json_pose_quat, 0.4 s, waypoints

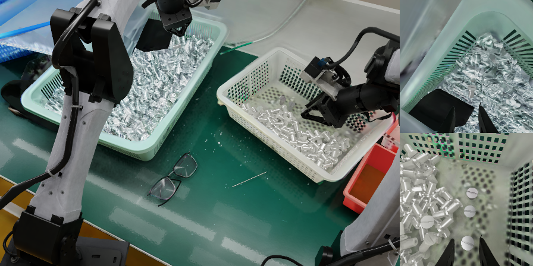R 392 -233 34, 33 57 -75, 86 -51 -2, 27. L 539 93 133, 32 -8 -94, -88 -40 -26, 25. Camera -105 -29 611, 57 6 -82, 10 -99 0
{"right": {"position": [0.392, -0.233, 0.034], "rotation": [0.181, -0.815, -0.460, -0.304], "gripper": 0.027}, "left": {"position": [0.539, 0.093, 0.133], "rotation": [0.057, -0.823, 0.543, -0.157], "gripper": 0.025}}

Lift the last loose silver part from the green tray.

{"left": {"position": [0.538, 0.096, 0.123], "rotation": [0.062, -0.826, 0.541, -0.145], "gripper": 0.026}}
